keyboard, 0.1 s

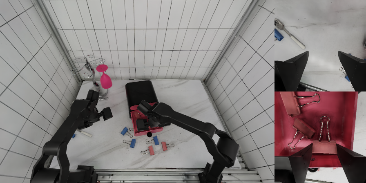R 85 694 307, -3 98 20, 98 0 18, 45. L -235 666 319, -4 98 19, 92 -4 40, 67. Camera 802, 0 77 64, 100 0 0

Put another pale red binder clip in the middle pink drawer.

R> f3 x10
